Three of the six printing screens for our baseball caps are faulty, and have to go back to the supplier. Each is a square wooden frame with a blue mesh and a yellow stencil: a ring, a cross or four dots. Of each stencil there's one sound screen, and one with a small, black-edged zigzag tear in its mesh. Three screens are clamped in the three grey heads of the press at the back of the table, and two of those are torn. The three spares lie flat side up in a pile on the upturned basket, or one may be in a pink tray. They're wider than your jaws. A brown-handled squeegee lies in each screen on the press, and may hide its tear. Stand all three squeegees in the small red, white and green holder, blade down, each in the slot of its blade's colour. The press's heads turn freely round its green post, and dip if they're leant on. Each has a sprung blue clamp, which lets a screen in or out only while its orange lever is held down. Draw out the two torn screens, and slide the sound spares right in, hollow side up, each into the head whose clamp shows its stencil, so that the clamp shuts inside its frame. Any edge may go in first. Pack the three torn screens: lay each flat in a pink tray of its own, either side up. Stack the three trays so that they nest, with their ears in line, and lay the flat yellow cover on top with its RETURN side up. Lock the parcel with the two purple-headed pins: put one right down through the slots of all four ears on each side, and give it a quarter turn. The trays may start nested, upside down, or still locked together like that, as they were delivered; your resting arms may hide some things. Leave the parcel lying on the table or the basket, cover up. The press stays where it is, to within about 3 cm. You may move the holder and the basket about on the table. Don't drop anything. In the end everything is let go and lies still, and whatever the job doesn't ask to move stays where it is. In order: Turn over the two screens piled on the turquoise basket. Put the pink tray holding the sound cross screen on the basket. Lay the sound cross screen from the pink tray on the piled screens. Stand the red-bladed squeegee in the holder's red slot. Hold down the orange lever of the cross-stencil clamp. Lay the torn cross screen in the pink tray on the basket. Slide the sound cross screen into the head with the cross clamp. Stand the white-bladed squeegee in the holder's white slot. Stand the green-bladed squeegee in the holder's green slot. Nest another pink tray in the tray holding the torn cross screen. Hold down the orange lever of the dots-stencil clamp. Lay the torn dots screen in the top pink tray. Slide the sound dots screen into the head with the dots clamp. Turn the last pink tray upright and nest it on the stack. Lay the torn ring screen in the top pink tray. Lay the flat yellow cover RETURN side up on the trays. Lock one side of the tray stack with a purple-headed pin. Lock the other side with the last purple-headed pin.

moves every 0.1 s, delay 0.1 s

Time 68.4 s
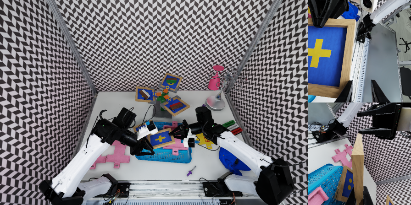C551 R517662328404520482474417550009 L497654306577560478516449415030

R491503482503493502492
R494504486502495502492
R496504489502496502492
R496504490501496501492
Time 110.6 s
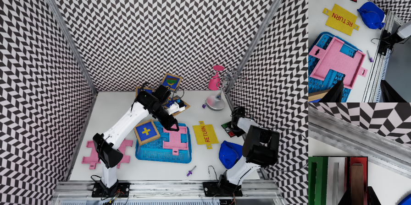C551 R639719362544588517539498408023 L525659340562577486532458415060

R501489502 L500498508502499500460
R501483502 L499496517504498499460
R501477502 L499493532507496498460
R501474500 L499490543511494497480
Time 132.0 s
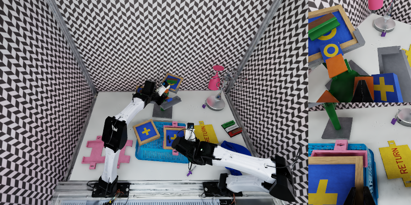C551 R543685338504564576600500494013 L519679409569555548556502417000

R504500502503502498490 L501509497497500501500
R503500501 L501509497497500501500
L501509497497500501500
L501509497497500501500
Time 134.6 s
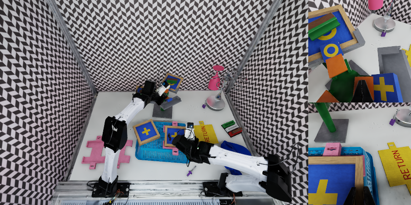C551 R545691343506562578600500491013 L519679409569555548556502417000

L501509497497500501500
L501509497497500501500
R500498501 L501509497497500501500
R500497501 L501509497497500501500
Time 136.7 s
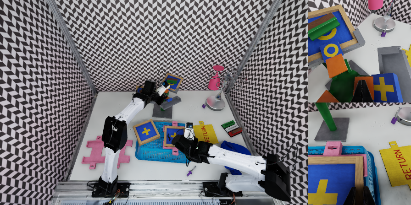C551 R544693344506563578600501492013 L519679409569555548556502417000

R502511499 L501509497497500501500
R502510499 L501509497497500501500
R502509499 L501509497497500501500
R502508499 L501509497497500501500
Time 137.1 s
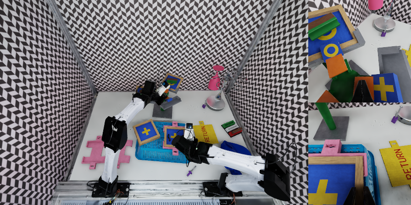C551 R544694344506562578600500492013 L519679409569555548556502417000

R502508499 L501509497497500501500
R503508498 L501509497497500501500
R503507499 L501509497497500501500
R502506499 L501509497497500501500
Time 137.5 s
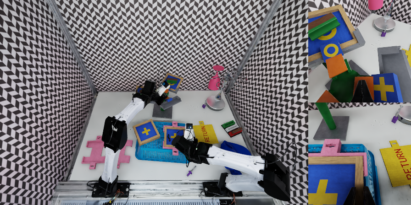C551 R545695343506563578600500492013 L519679409569555548556502417000

R501502500 L501509497497500501500
R501502499 L501509497497500501500
R501502499 L501509497497500501500
R501502499 L501509497497500501500
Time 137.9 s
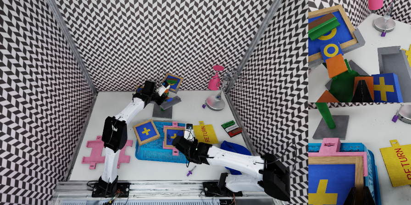C551 R545695344506563578600500492013 L519679409569555548556502417000

R501502499 L501509497497500501500
R501502499 L501509497497500501500
R501502499 L501509497497500501500
R501502499 L501509497497500501500
R501501499 L501509497497500501500
R501501499 L501509497497500501500
R501501499 L501509497497500501500
R501501499 L501509497497500501500
R501501499 L501509497497500501500
R501501499 L502509497497500501500
R501501499 L501509497497500501500
R501501499 L501509497497500501500
R501501499 L501509497497500501500
R501501499 L501509497497500501500
R501501499499500499514 L501509497497500501500
R501501499499500499512 L501509497497500501500
R501501499500500500510 L501509497497500501500
R498501499 L501509497497500501500
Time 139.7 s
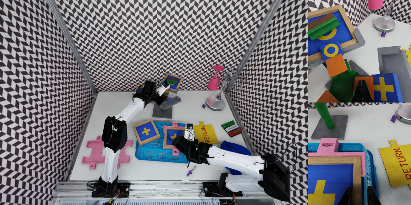C551 R545696344507563578600500492024 L519679409569555548556502417000

R498501499 L501509497497500501500
R498501499 L501509497497500501500
R498495499 L501509497497500501500
R499488499 L501509497497500501500
R499478500 L501509497497500501500
R498468501 L501509497497500501500
R497465503 L502509497497500501500
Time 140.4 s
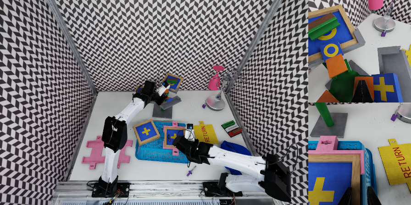C551 R546695342507566575600497493024 L519679409569555548556502417000

R497464504504501502500 L501509497497500501500
R496469504504501502500 L501509497497500501500
R495472505505500502500 L501509497497500501500
R490475507505499503500 L501509497497500501500
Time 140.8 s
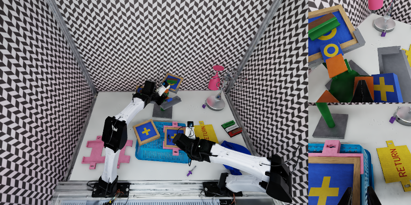C551 R546690342507566574600497493024 L519679409569555548556502417000

R485476508505498503500 L501509497497500501500
R471476512506494504500 L501509497497500501500
R458477516506490504500 L501509497497500501500
R458480516506490503500 L501509497497500501500
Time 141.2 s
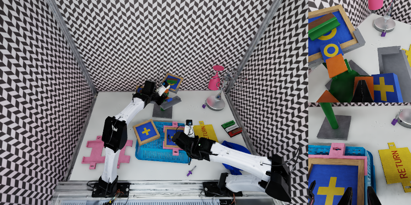C551 R541687343504567574600496498024 L519679409569555548556502417000

R453479517506489504500 L501509497497500501500
R449476518507488505500 L501509497497500501500
R444475520507487506500 L501509497497500501500
R456477517507490506500 L501509497497500501500
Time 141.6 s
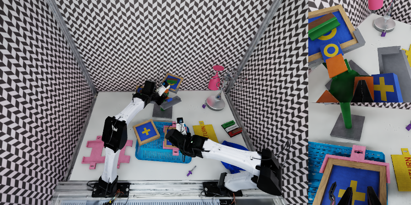C551 R529687347496568574599495510024 L519679409569555548556502417000

R455477516506489506506 L501509497497500501500
R452476516506488506506 L501509497497500501500
R444475519506487506500 L501509497497500501500
R455476516507490506500 L501509497497500501500
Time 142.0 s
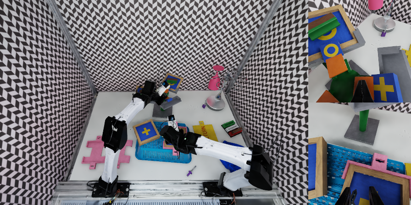C551 R518686350487568572598496521029 L519679409569555548556502417000

R458477515507490506500 L501509497497500501500
R461478515507491506500 L501509497497500501500
R459477517507491506500 L501509497497500501500
R462477516506492506500 L501509497497500501500
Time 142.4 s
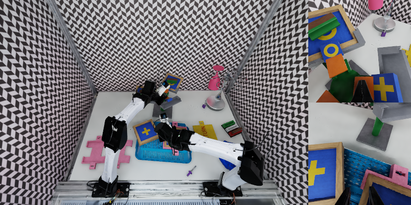C551 R509685352479568570595497531029 L519679409569555548556502417000

R468477515506494506500 L501509497497500501500
R474477514506496506500 L501509497497500501500
R478481514507497506500 L502509497497500501500
R481484514507498506500 L501509497497500501500
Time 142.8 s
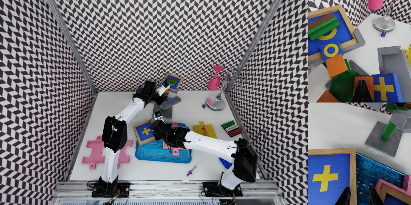C551 R503684354474568568593497537029 L519679409569555548556502417000

R482486515506498506500 L501509497497500501500
R482486516506498506500 L501509497497500501500
R483486517506498506500 L501509497497500501500
R484484518507499506500 L501509497497500501500
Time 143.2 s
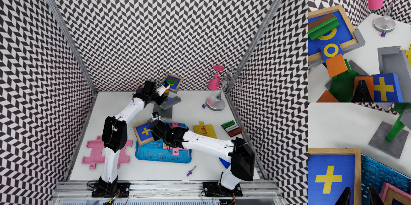C551 R501687354472569567591497541029 L519679409569555548556502417000

R486481516507500506500 L501509497497500501500
R487479515507501507500 L501509497497500501500
R488478514507501507500 L501509497497500501500
R489478514507502507500 L501509497497500501500
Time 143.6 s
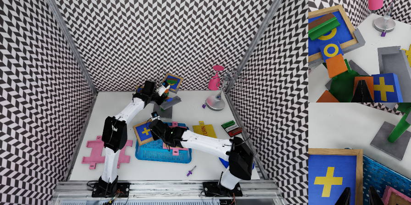C551 R500687355471569566590497543029 L519679409569555548556502417000

R490479514507502506500 L501509497497500501500
R490479514507502506500 L501509497497500501500
R492481512506502505500 L501509497497500501500
R496488509505502503500 L501509497497500501500
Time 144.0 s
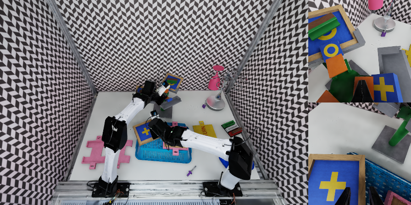C551 R497683357468565569590500543029 L519679409569555548556502417000

R500495505503502501500 L501509497497500501500
R502499503 L502509497497500501500
R502501501 L501509497497500501500
R502502500 L501509497497500501500
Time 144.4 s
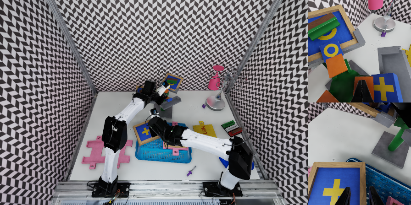C551 R497682358468563571591500541029 L519679409569555548556502417000

R501502499 L501509497497500501500
L501509497497500501500
R501502499 L501509497497500501500
L501509497497500501500
L501509497497500501500
L501509497497500501500
L502509497497500501500
L502509497497500501500
L501509497497500501500
L501509497497500501500
L501509497497500501500
L501509497497500501500
L501509497497500501500
R501510501 L501509497497500501500
R502516502499501500500 L502509497497500501500
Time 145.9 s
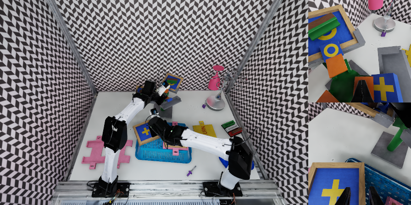C551 R497682358468563571591500541029 L519679409569555548556502417000

R502517503 L501509497497500501500
R499515503 L501509497497500501500
R497511503 L501509497497500501500
R496510502 L501509497497500501500
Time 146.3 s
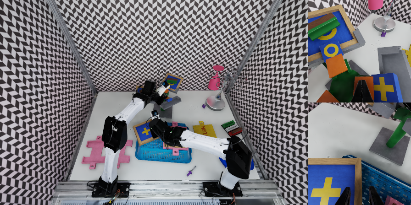C551 R499688359470564571592498540029 L519679409569555548556502417000

R496509502 L501509497497500501500
R496506502 L501509497497500501500
R496506502 L501509497497500501500
R496506502 L501509497497500501500
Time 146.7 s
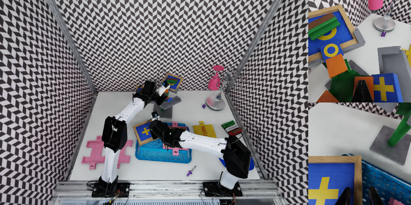C551 R499690359470564571592499540029 L519679409569555548556502417000

R497509502 L502509497497500501500
R497507501 L501509497497500501500
R497504501 L501509497497500501500
R496501501 L501509497497500501500
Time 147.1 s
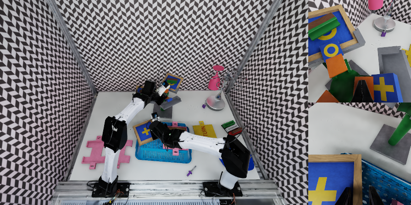C551 R499692359470564571592499540029 L519679409569555548556502417000

R496500501 L501509497497500501500
R497501501 L501509497497500501500
R497501501 L501509497497500501500
R498501500 L501509497497500501500
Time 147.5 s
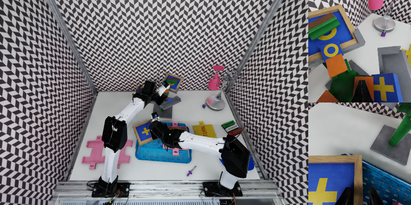C551 R498692359470563571592499540029 L519679409569555548556502417000

L501509497497500501500
L501509497497500501500
L501509497497500501500
R500500500500500500470 L501509497497500501500
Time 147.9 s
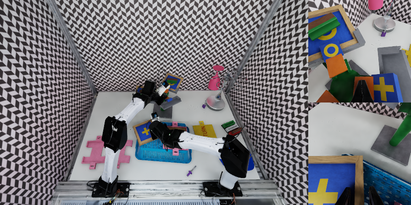C551 R498692359469563571592500540029 L519679409569555548556502417000

R500500500500501500470 L501509497497500501500
R500500500500501500488 L501509497497500501500
R500500500500501500488 L501509497497500501500
R500500500500501500488 L501509497497500501500
L501509497497500501500
L501509497497500501500
L502509497497500501500
L501509497497500501500
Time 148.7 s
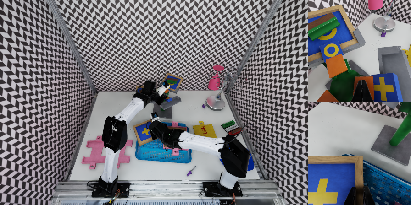C551 R498692359469563571592500540012 L519679409569555548556502417000

L501509497497500501500
L502509497497500501500
L501509497497500501500
L501509497497500501500
R501496500 L501509497497500501500
R500493500 L501509497497500501500
R501486500 L501509497497500501500
R501480500 L501509497497500501500
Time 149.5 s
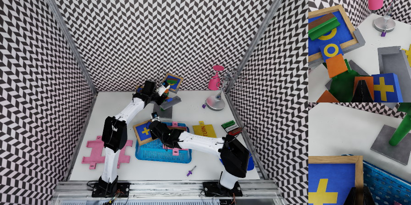C551 R498692360470564571592500539013 L519679409569555548556502417000

R509474499500499500490 L502509497497500501500
R516469498 L502509497497500501500
R529468496500497501490 L501509497497500501500
R539465496499497502490 L501509497497500501500
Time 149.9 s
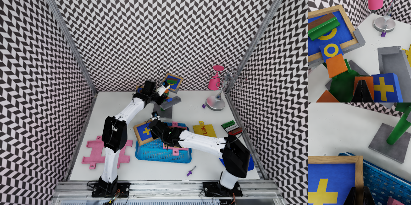C551 R502689359473566570592497538013 L519679409569555548556502417000

R543470495498496502490 L501509497497500501500
R543477494497494500490 L501509497497500501500
R542483493496493499490 L501509497497500501500
R542485493496492499490 L501509497497500501500
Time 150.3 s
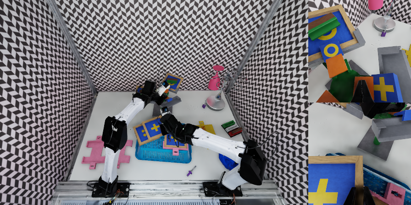C551 R514682360473567569593499537013 L519679409569555548556502417000

R541483497496492499490 L501509497497500501500
R540482501496491499490 L501509497497500501500
R538482503496490500490 L502509497497500501500
R534482508496489500490 L501509497497500501500
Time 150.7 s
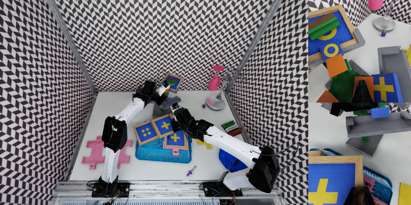C551 R532679363475572565592498538013 L519679409569555548556502417000

R529477512497489500490 L501509497497500501500
R524473516498488501490 L501509497497500501500
R519472521498488501490 L502509497497500501500
R516480524496488501490 L502509497497500501500
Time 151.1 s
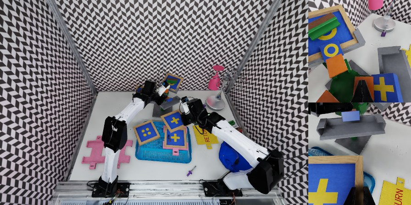C551 R544674371475574562592498540013 L519679409569555548556502417000

R513486522496489500490 L501509497497500501500
R507489513497489501490 L501509497497500501500
R502490510498490501490 L501509497497500501500
R499489510499490502490 L501509497497500501500
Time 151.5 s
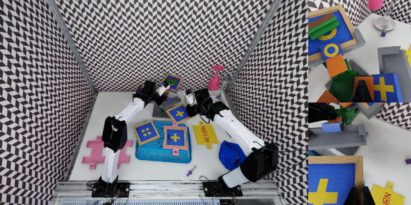C551 R550672379474578557590498544013 L519679409569555548556502417000

R498489512500492502490 L501509497497500501500
R499490511500493502490 L501509497497500501500
R497490505501494502490 L501509497497500501500
R494491503501494503490 L501509497497500501500
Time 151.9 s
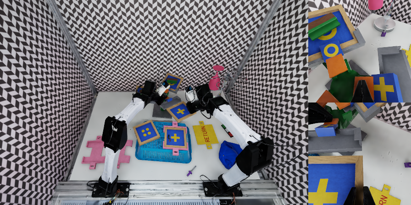C551 R551672384474580554589498546013 L519679409569555548556502417000

R492493502501494503490 L502509497497500501500
R490494504502494503490 L501509497497500501500
R490494505502495503490 L501509497497500501500
R490493506503495504490 L502509497497500501500
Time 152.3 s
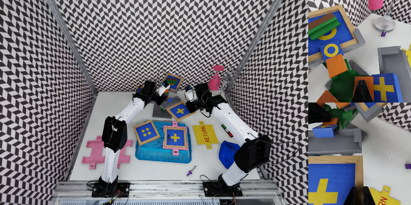C551 R550674385474581553588498547013 L519679409569555548556502417000

R489490506503495504490 L501509497497500501500
R490488504504495504490 L501509497497500501500
R491486503504495504490 L502509497497500501500
R492486502505496504490 L502509497497500501500
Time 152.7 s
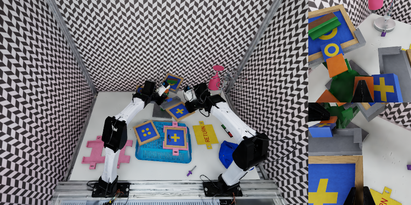C551 R550675386473581552588498548013 L519679409569555548556502417000

R492486502504496504490 L502509497497500501500
R492486502504496504490 L502508497497500501500
R493487502504496504490 L502509497497500501500
R494490501504497503490 L502509497497500501500
R497493500503498502490 L502509497497500501500
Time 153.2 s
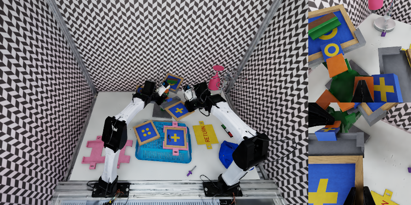C551 R548673387470579553586500550013 L519679409569555548556501417000

R499495499 L502509497497500501500
R501496498 L502509497497500501500
R501497497 L502509497497500501500
R502498497 L502508497497500501500
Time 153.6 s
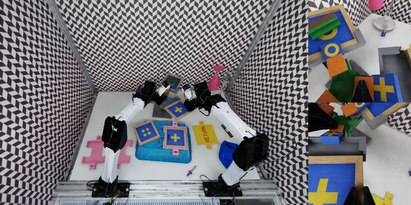C551 R547672387468578554586500551013 L519679409569555548556501417000

R502499498 L502509497497500501500
R501501498 L502509497497500501500
R501504499 L502509497497500501500
R501505499 L502508498497500501500
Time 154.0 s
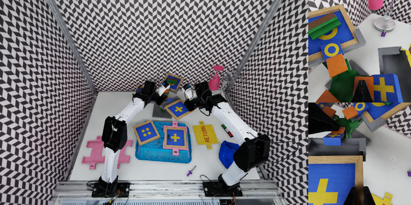C551 R547671387468577554586500551013 L519679409569555548556501417000

R501504499 L502509497497500501500
R501503499 L502508497497500501500
L502508497497500501500
L502508497497500501500
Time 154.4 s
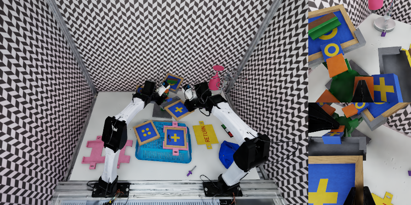C551 R547672386468578554586500551013 L519679409569555548556501417000

L502509498497500501500
L502508497497500501500
R501503501499502500490 L502508498497500501500
R501506501 L502508497497500501500
R501507501 L502508498497500501500
R501507502 L502508497497500501500
R500505503 L502508497497500501500
R500504504 L502508497497500501500
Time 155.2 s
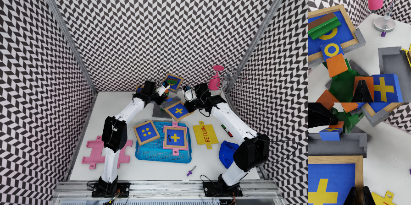C551 R548674386468579553586500551013 L519679409569555548556501417000

R500502504 L502508498497500501500
R500501503 L502508497497500501500
R501501503 L502509497497500501500
R501501502 L502509497497500501500
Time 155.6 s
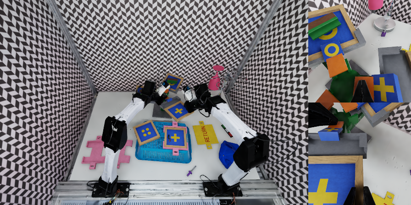C551 R548674386468579553586500551013 L519679409569555548556502417000

R501501502 L502509497497500501500
R501501502 L502508498497500501500
L502508497497500501500
L502508497497500501500
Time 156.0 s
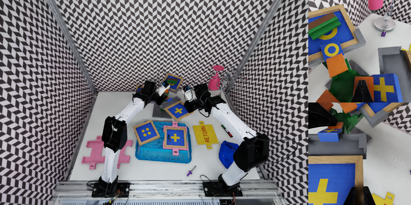C551 R548674386468578554586500551013 L519679409569555548556502417000

L502508497497500501500
L502509497497500501500
L502509497497500501500
L502509497497500501500
R499501502 L502509497497500501500
R499501503499501500490 L502509497497500501500
R498501505 L502509498497500501500
R498502506 L502508497497500501500
